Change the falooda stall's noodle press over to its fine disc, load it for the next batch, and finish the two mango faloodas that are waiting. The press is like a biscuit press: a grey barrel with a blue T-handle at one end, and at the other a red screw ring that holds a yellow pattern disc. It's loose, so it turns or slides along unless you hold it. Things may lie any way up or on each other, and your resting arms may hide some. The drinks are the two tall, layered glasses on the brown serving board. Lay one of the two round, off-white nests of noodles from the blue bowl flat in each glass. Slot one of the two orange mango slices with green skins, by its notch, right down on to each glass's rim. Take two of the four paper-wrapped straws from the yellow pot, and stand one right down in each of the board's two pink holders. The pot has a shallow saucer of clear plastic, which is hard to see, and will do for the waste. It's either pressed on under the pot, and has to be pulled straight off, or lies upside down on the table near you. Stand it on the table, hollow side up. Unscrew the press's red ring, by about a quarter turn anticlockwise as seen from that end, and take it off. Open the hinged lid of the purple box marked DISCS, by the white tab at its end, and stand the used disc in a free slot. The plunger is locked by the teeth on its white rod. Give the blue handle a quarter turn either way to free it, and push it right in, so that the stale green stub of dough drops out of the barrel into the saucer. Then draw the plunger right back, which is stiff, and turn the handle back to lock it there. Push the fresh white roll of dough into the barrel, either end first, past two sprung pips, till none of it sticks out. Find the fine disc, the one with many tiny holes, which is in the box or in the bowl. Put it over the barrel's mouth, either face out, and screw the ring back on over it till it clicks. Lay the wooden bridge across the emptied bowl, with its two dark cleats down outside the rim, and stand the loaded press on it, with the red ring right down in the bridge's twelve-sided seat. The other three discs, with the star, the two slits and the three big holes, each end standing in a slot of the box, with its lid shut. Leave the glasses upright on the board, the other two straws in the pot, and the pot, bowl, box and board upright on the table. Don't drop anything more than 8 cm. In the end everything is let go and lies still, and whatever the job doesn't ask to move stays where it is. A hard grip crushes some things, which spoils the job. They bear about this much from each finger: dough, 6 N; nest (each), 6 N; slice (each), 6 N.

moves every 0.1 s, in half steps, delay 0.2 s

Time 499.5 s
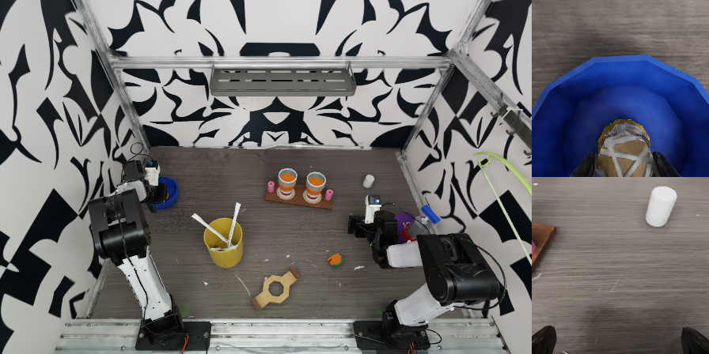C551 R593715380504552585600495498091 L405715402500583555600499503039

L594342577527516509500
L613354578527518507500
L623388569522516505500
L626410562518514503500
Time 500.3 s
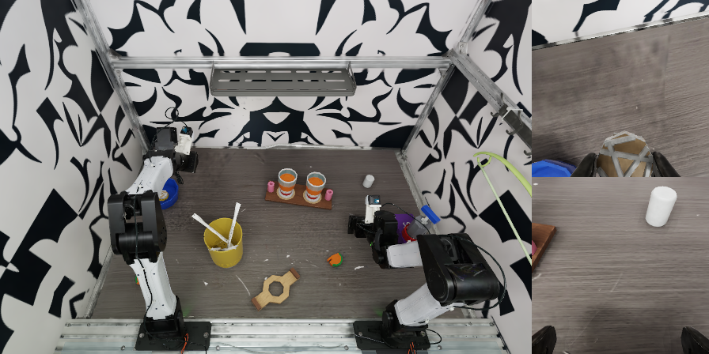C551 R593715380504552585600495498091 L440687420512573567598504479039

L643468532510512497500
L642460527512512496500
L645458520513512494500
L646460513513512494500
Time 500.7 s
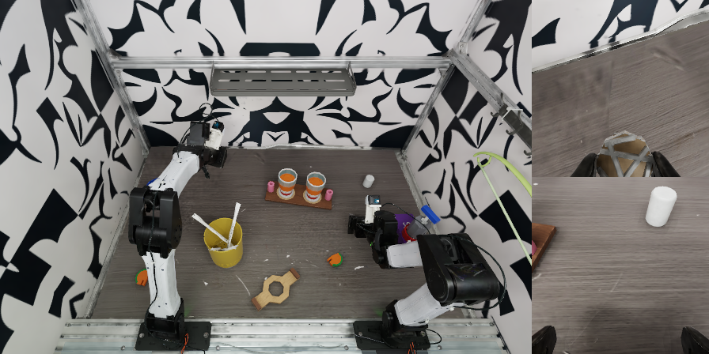C551 R593715380504552585600495498091 L466686425522571567594503466039

L647462505512512492500
L646460501512510492500
L646458492512510492500
L644458485513510490500
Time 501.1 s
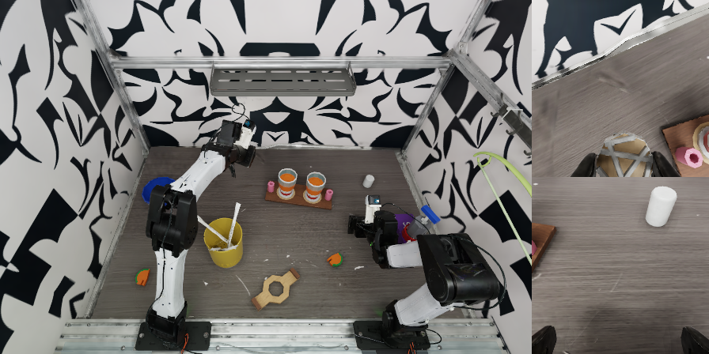C551 R593715380504552585600495498091 L493683425532568566589503454039

L644460474513510490500
L642462469511510489500
L643458465512510487500
L641454460514510486500
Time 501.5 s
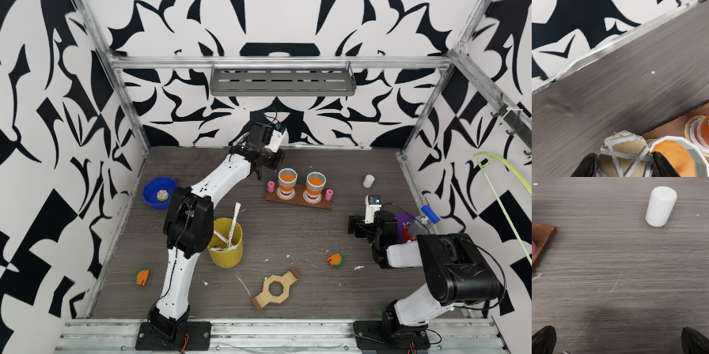C551 R593715380504552585600495498091 L518681419542565564583502444039

L635466455512510487500
L628476455512510487500
L585510476506504491500
L543542496501498498500
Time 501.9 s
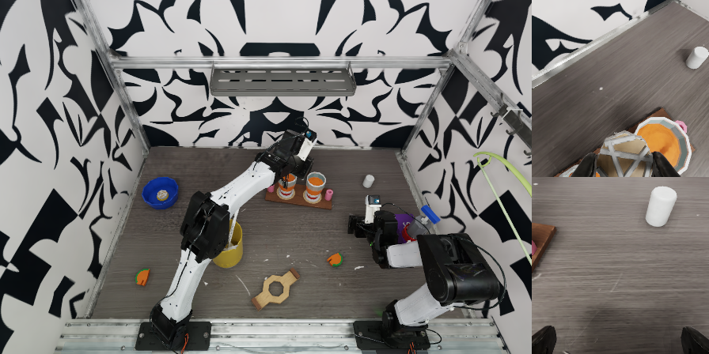C551 R593715380504552585600495498091 L543679409551561560575501434039

L510546513498492499500
L494544521497490501500
L492524520500490500500
L494504521503490497500
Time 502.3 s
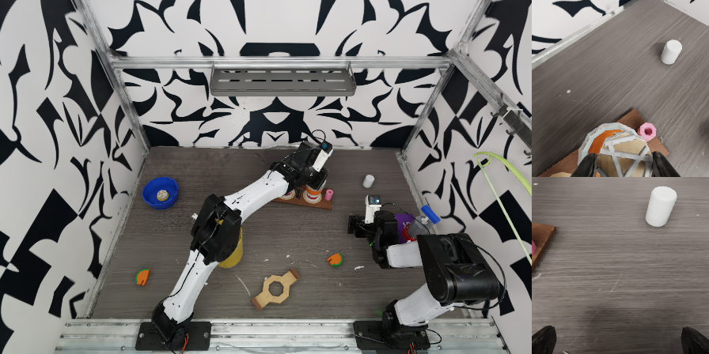C551 R593715380504552585600495498091 L552686403554563556572500430039

L492492520504490495500
L494490519504492495500
L493490519504492495500
L493490519504492495500
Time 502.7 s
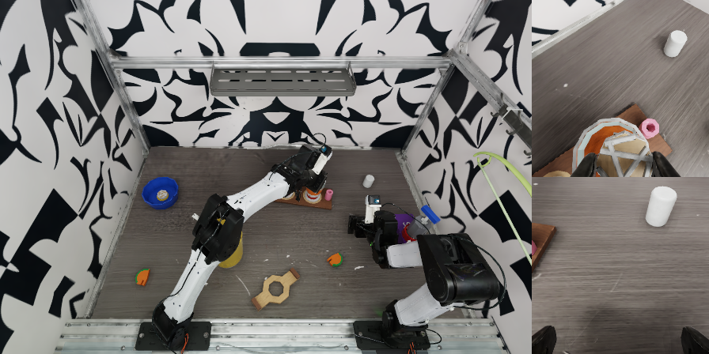C551 R593715380504552585600495498091 L552689404553564555572500431039

L493490517503492497500
L495494513503494499500
L498496506
L501496503
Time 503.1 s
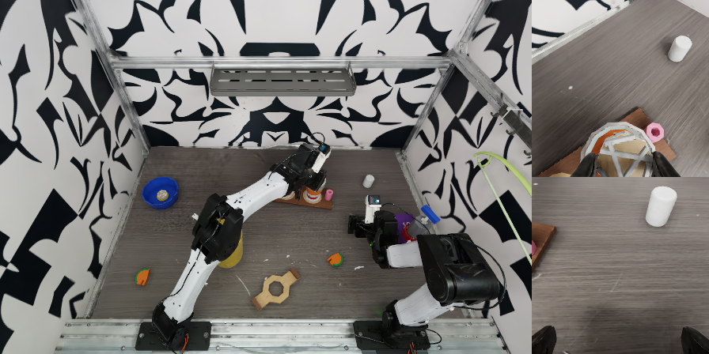C551 R593715380504552585600495498091 L551689405552563558574500433039

L504496501
L504496501
L504496501
L502494501
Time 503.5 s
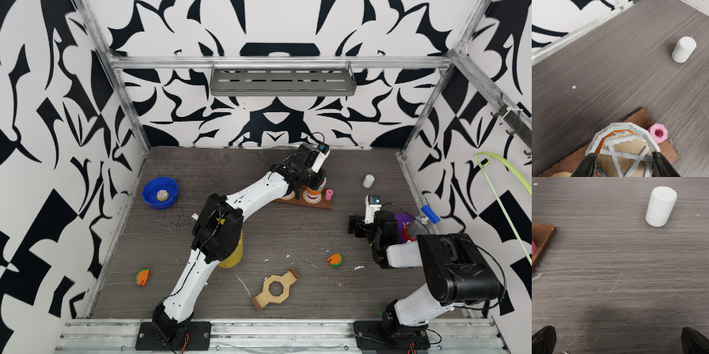C551 R593715380504552585600495498091 L551689406551563558575501434039

L503492499
L501492498
L501492498
L501494498
L501494498
L501494498
L501494498
L501496498
hold
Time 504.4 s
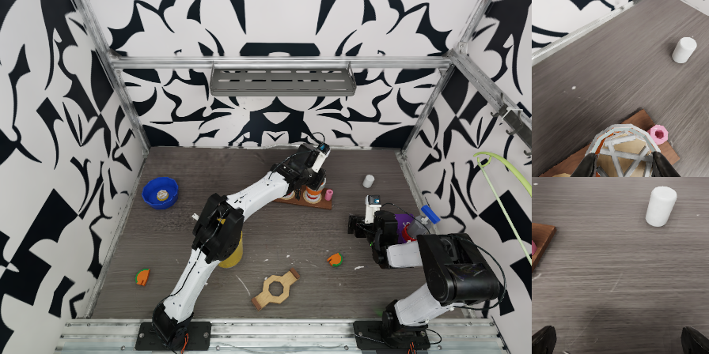C551 R593715380504552585600495498091 L551689406552563558575501434039

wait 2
L499504497501500498500
L499512497501500496500
L499522497
L497530497
L497522497501500498500
L497518497
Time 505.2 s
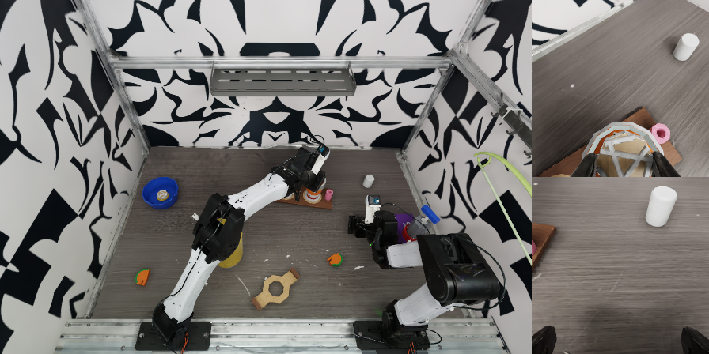C551 R593715380504552585600495498091 L551692406551563558575501434039

L499510497
L499506497
hold
L497502497
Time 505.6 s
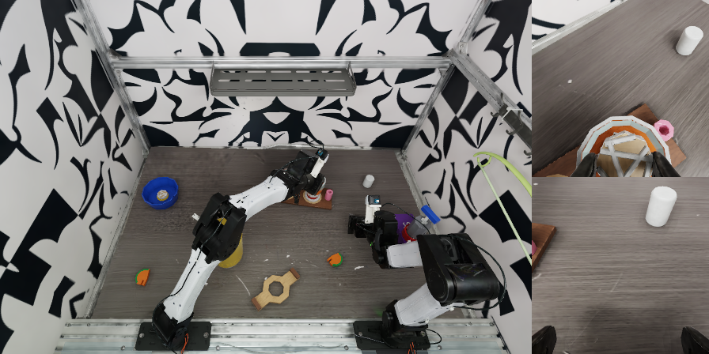C551 R593715380504552585600495498091 L551695406552563559575501433039

L498502495
L497500497
L496500494
L496500494
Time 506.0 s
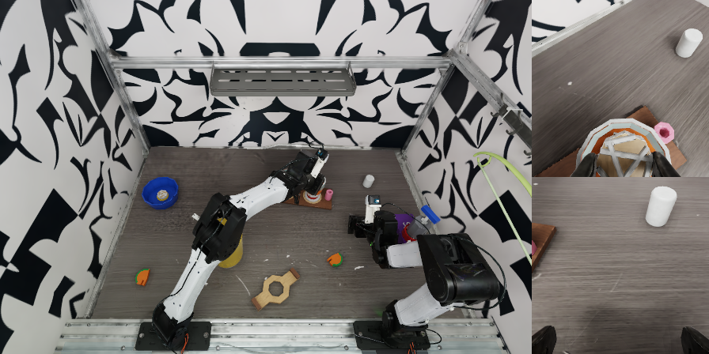C551 R593715380504552585600495498091 L551695406552561559575501433039

L496500494
L497500497
L497500497
L497500497
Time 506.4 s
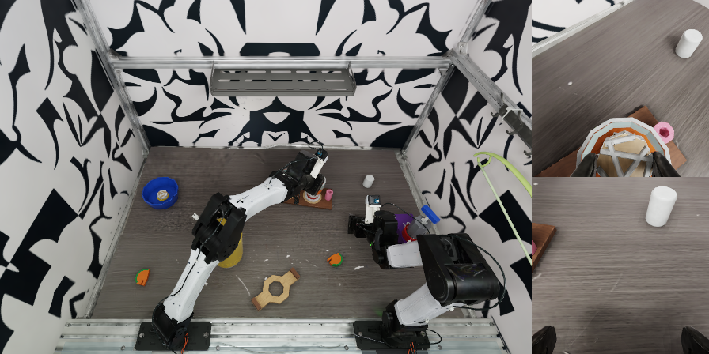C551 R593715380504552585600495498091 L551695406552561559575501434039

L497500497
hold
hold
hold
hold
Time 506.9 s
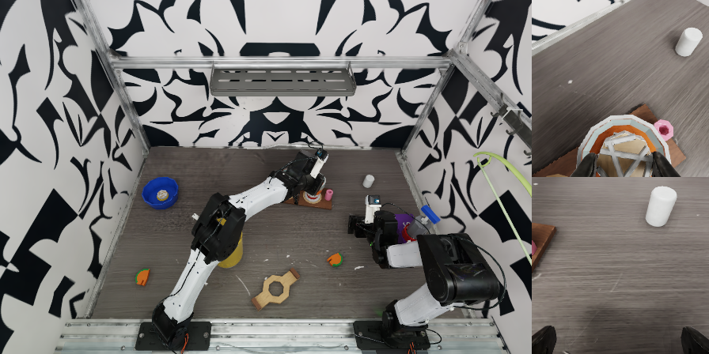C551 R593715380504552585600495498091 L551695406552562559575500434039

L500502500499500502505
L500502500499500502505
L497508497496500505500
L494516493493500506500
L488488487493500506500
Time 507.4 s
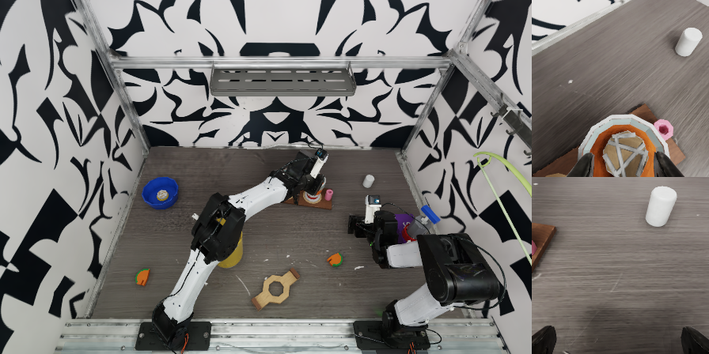C551 R593715380504552585600495498091 L550694406552562559575500434043

L485458483494500504500
L477410493501496498500
L475364509509494489500
L436376541509482489500
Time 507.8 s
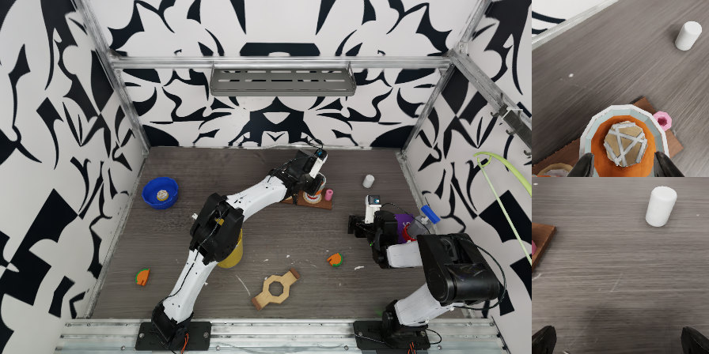C551 R593715380504552585600495498091 L549693404550565557575500434043

L396410566506472491500
L360462575496466499500
L349502575490462503500
L349520560487462506500
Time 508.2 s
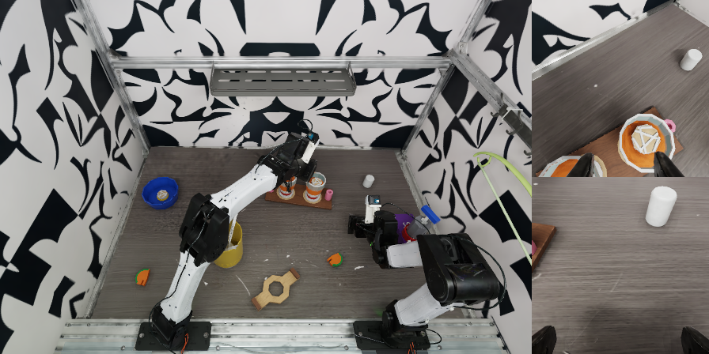C551 R593715380504552585600495498091 L538677408548562562580498440043

L354524547487464506500
L353518538488464504500
L348510534488462502500
L345508526488462502500
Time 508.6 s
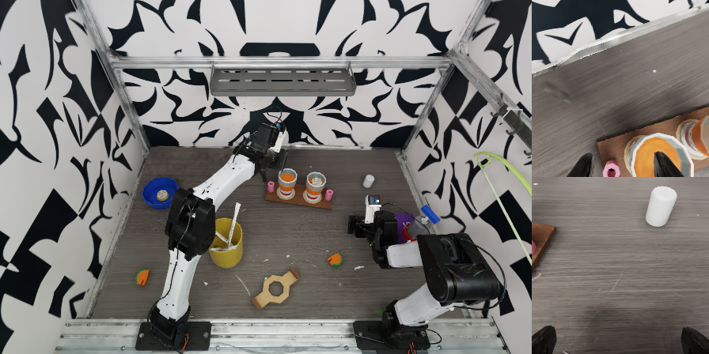C551 R593715380504552585600495498091 L513681418533568565591497458043

L343508521490460503500
L345512511488462502505
L345514504488460504505
L344514496488460504500
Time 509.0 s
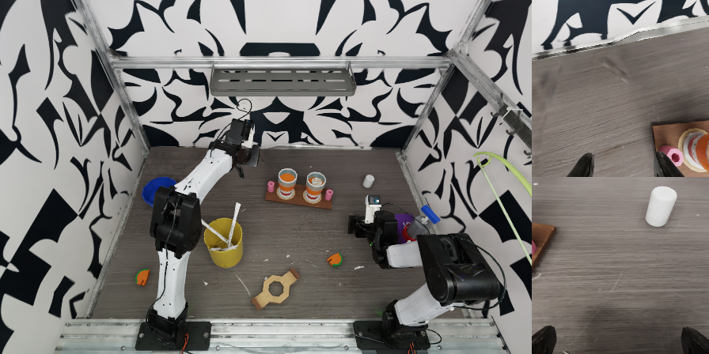C551 R593715380504552585600495498091 L488683422518574565597495478044

L343516488486460503500
L343516478487460501500
L343514473487458501500
L347514462487458501500
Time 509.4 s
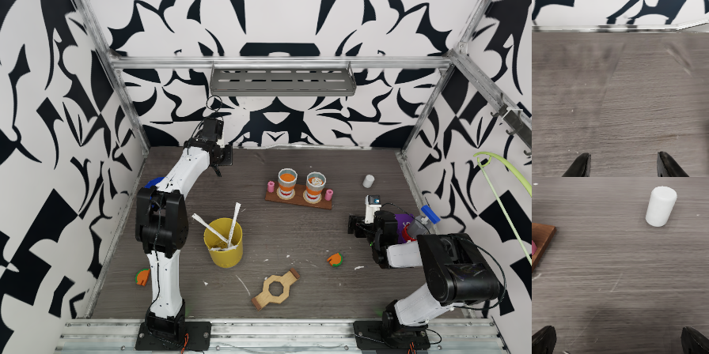C551 R593715380504552585600495498091 L462686421504579561600495499047

L351514457487458501500
L353520452487458501500
L355524448487458499500
L370546448485462500500
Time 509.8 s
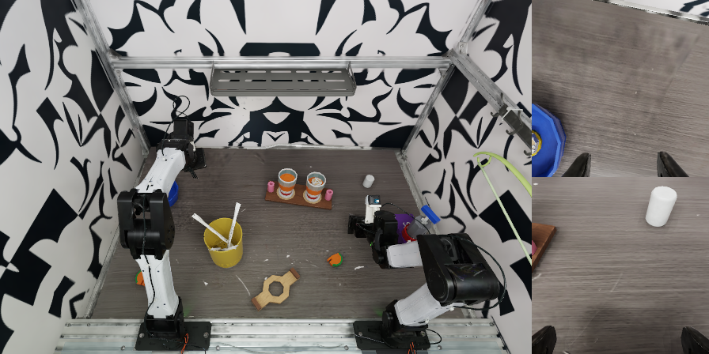C551 R593715380504552585600495498091 L437688414492584554597495522047

L384562447483464500500
L412570452483472500500
L430570459485478500500
L449558471489484500500
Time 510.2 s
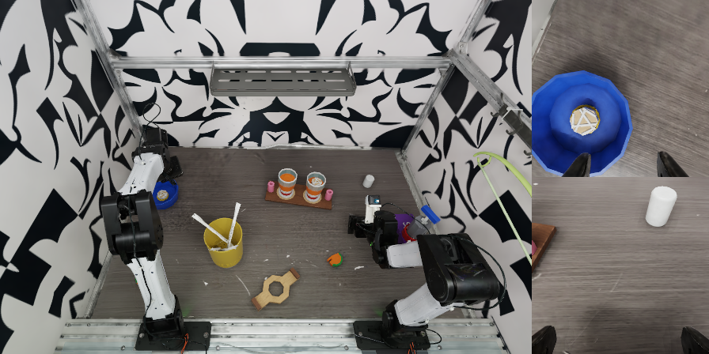C551 R593715380504552585600495498091 L417695405483588544591497542047

L460546482491488501500
L472530495497492503500
L481522503499494504500
L487522506
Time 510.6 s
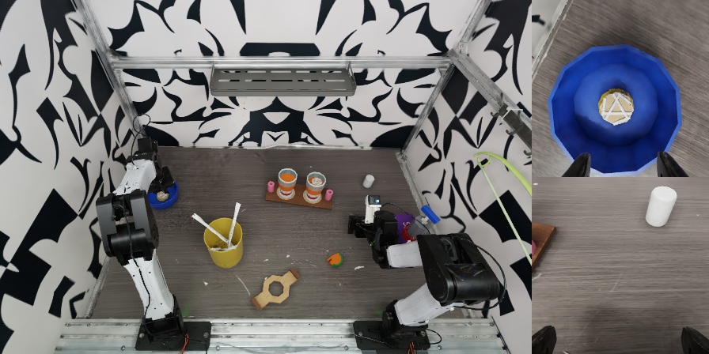C551 R593715380504552585600495498091 L410702398481591536587498550047

L487518506
L489518506
L489520506
L490520504
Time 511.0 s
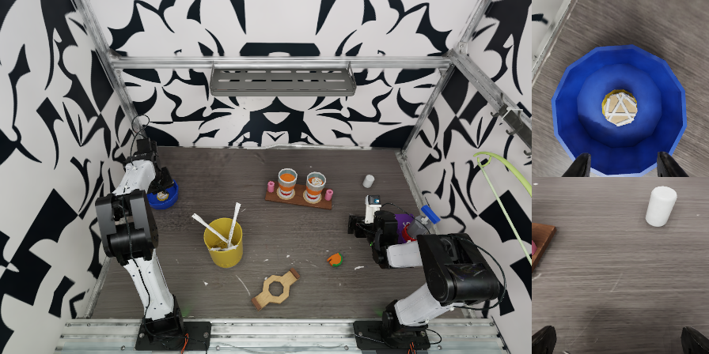C551 R593715380504552585600495498091 L409702398480591536586499550047

L492520503
L496518500
L496510499
hold
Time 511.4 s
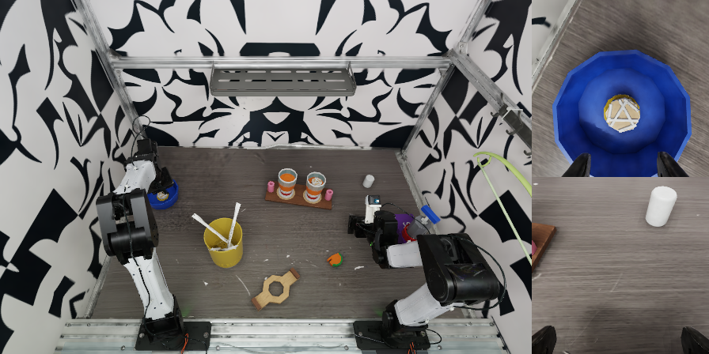C551 R593715380504552585600495498091 L408704399479591536586500551047

hold
hold
hold
hold
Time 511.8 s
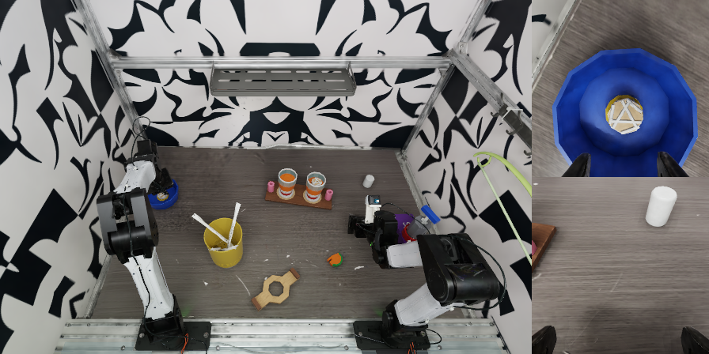C551 R593715380504552585600495498091 L407704399479591535586500552047

L510504497492538499500
L515508495486574498500
L512508496486594497500
L511502500489602496500
L509492506498602495500
L510484506504602495500
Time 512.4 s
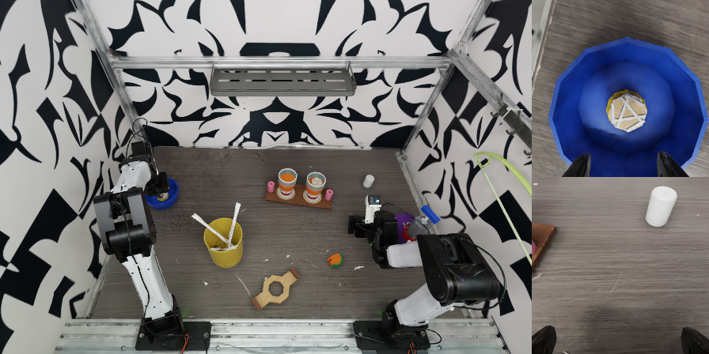C551 R593715380504552585600495498091 L406707397488593533596503528047

L510484506509592495500
L509484506511582494500
L510484506511564494500
L509484506511548494500
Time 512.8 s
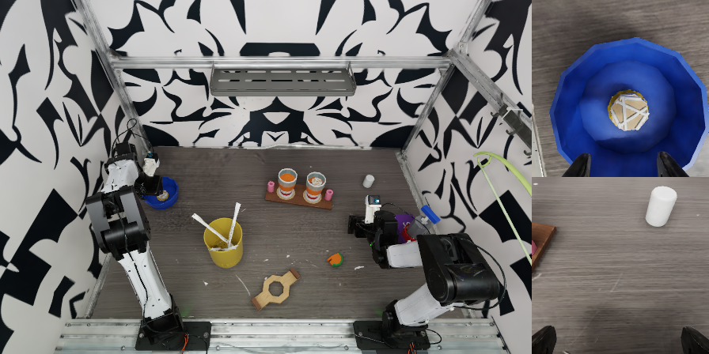C551 R593715380504552585600495498091 L403706398503594535599502486047

L515484506509534495500
L517484507507522494500
L518486509505516493500
L518486509505512493500
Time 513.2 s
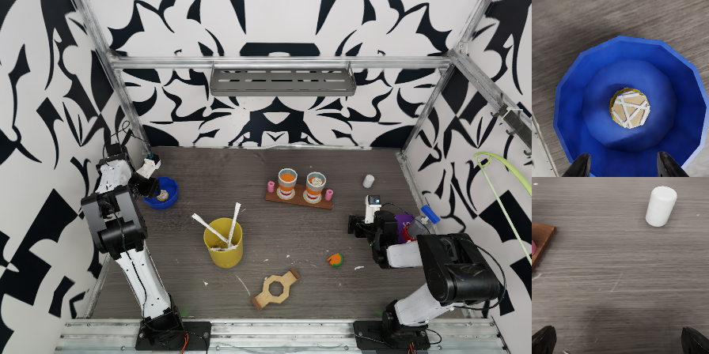C551 R593715380504552585600495498091 L402706397510593536595502468047

L516486509505510493500
L517488507503508493500
L512488507503506493500
L509494504502504494500
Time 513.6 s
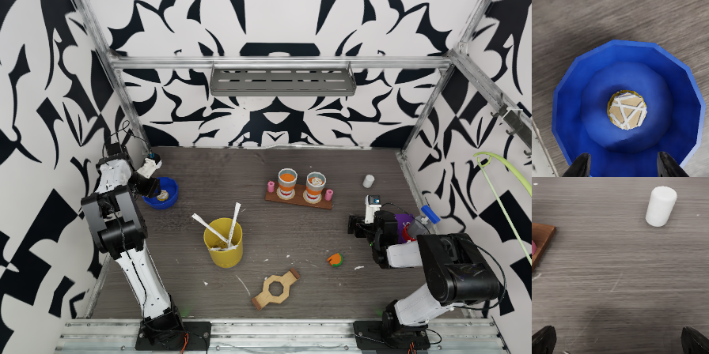C551 R593715380504552585600495498091 L403705398512592537593502464047

L508498501
L504502500
hold
hold
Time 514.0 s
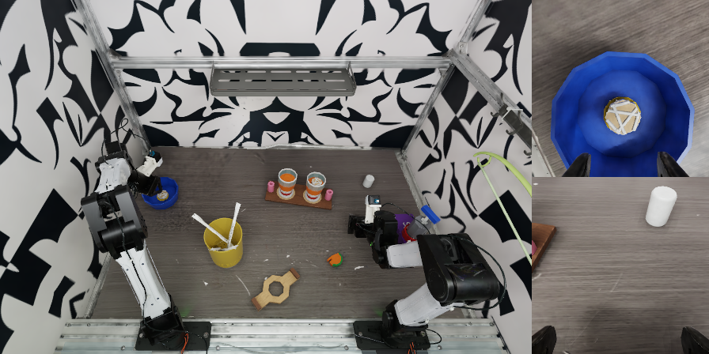C551 R593715380504552585600495498091 L404704399515591538593500462047

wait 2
L501516509501500503500
L501528520505500504500
L502544522
L504554521503498503500
L508558518499498502500
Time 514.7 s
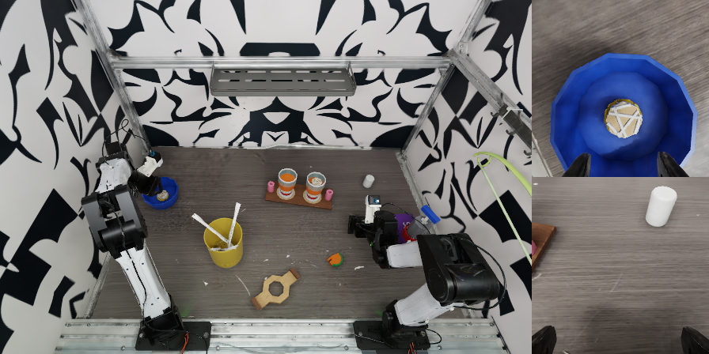C551 R593715380504552585600495498091 L404706400515591539592501462047

L508558518
L506550513499496502500
L503546508497494501500
L502530505
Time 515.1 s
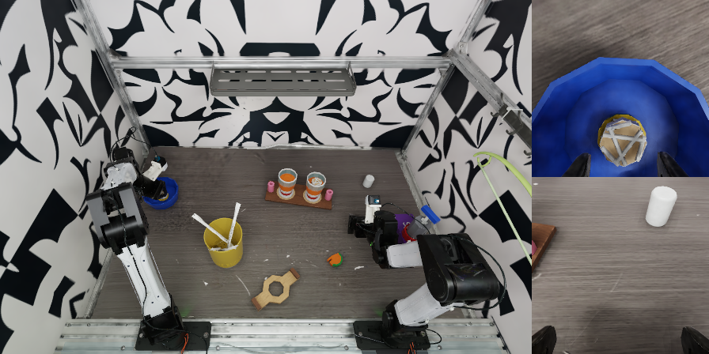C551 R593715380504552585600495498091 L405714402516591538592500461047

L500518504
L499510502
L498508499
L498508499
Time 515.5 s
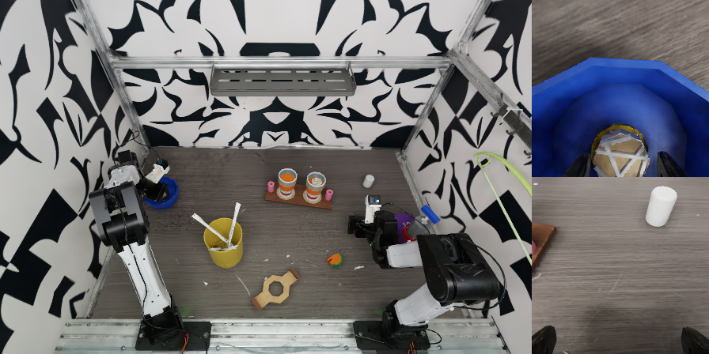C551 R593715380504552585600495498091 L406718403516591538592499461047

L498510499
L499508497
L501506498
hold
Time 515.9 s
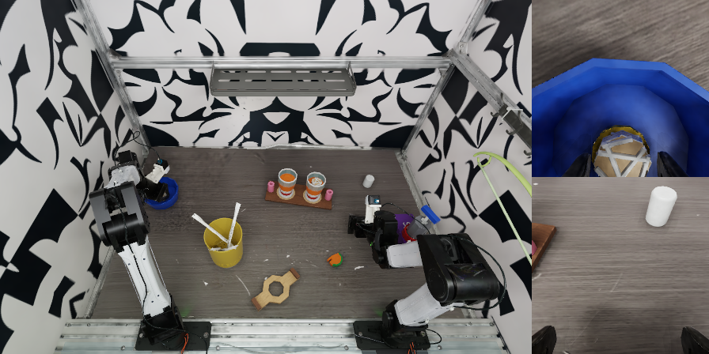C551 R593715380504552585600495498091 L406718403516591538593500462047

hold
hold
hold
hold
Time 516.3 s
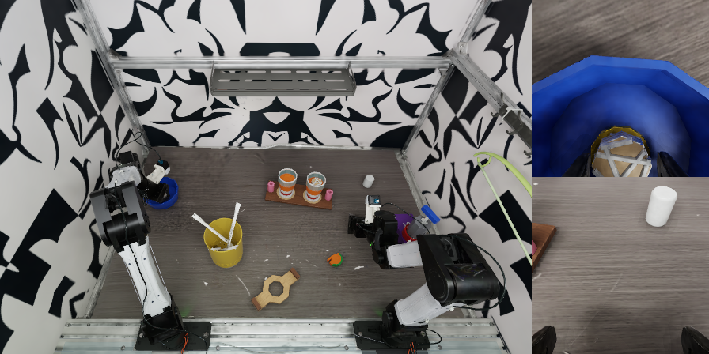C551 R593715380504552585600495498091 L406719403514592537593500463047

L500498500500502500490
L500498500500502500490
L500498500500502500494
hold
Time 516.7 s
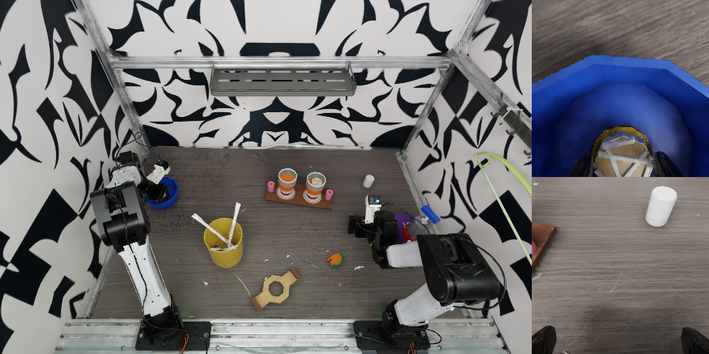C551 R593715380504552585600495498091 L406719403514592537593500463041

hold
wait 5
R485526479475504518500 L504484491497500497500
R469554459452508539500 L507470481491500494500
R451528456439516555500 L505442487495496496500
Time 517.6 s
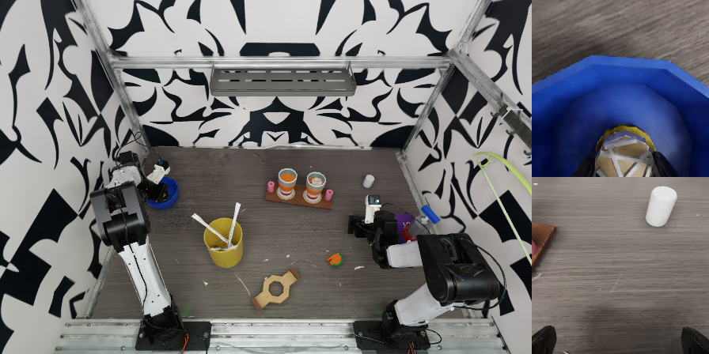C551 R593715379504553584600496498091 L406719403514592537593500463039

R438494460438522563500 L499416497500494500500
R433452453441526567500 L525388523509496504500
R431436440439530566500 L553360545517496507500
R437452414432534561500 L591356558523498507500
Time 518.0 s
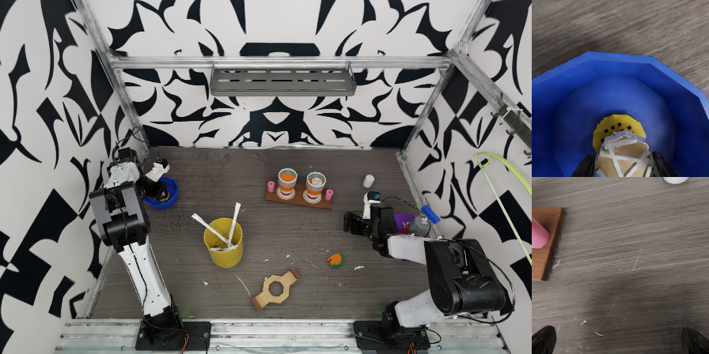C551 R586715378494570571598518491091 L406714402516593533593497463039

R444468398426534556500 L615360562526500506500
R449494387419538551492 L627390555520498504500
R452502384416540548492 L630416552516496502500
R454518384413544540484 L633436545513496499500
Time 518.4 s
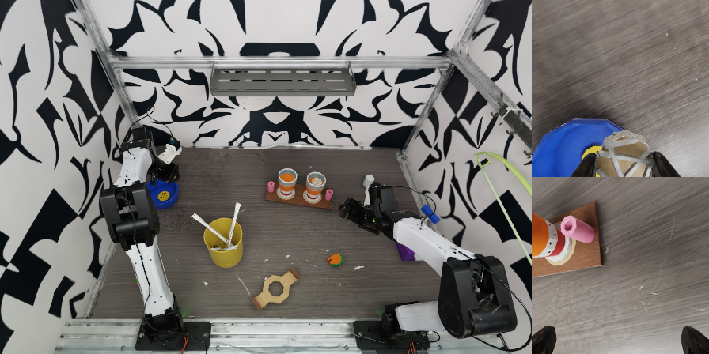C551 R577703372480582554586541470089 L422698411515590540591503459039

R458532386409546534488 L635450539512494496500
R461544387405546527482 L637460534512494496500
R465542389406546520487 L637468529510494496500
R471526402415544513489 L640472526511494494500
